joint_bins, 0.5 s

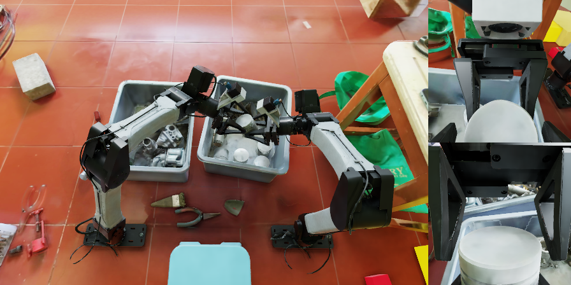R joints 5 85 60 -35 -66 -49, 301 -127 212, 12 93 -35, 97 -18 -15, 55. L joints -36 113 95 -23 60 28, 310 -104 238, -22 -92 -33, -97 17 16, 78. Camera -121 -12 903, 47 0 -88, 1 -100 1

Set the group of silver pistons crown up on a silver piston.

128 128 128 128 128 128 41 128 128 128 128 129 128 38
